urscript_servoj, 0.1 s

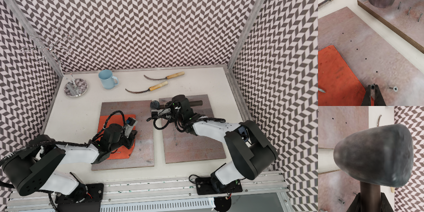R joints 29 87 41 13 0 -74, 367 -96 118, 72 41 -57, 61 3 79, 24. L joints -42 87 21 31 1 -1, 265 70 46, 59 -54 -60, -66 -75 3, 5. Camera -97 -43 847, 54 -2 -84, -5 -100 -1
servoj([0.5137, 1.5253, 0.7167, 0.2225, 0.0033, -1.2882]) # right
rq_move(189) # right
servoj([-0.7268, 1.5235, 0.3607, 0.5354, 0.0096, -0.0244]) # left
rq_move(242) # left

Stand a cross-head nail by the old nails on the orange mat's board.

rq_move(255) # right
servoj([-0.7400, 1.5037, 0.3640, 0.5729, 0.0159, -0.0233]) # left
rq_move(255) # left
